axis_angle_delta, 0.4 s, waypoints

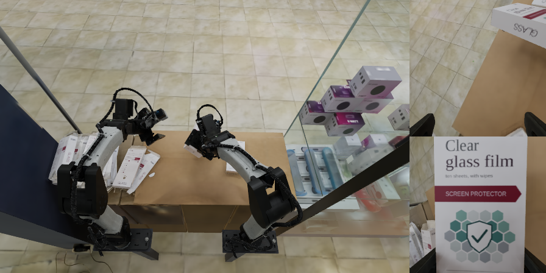R 346 -28 126, 41 37 -84, -32 -80 -51, 81. L 413 137 166, 50 -54 -68, -85 -45 -27, 92. Camera -129 -47 943, 54 -1 -84, 1 -100 2

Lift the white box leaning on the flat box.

right position: -3.2 -6.3 -3.4; rotation: -0.92 -0.09 0.38 31.8; gripper: 7.8
left position: -2.1 4.4 -1.8; rotation: 0.18 0.68 0.71 33.3; gripper: 9.4
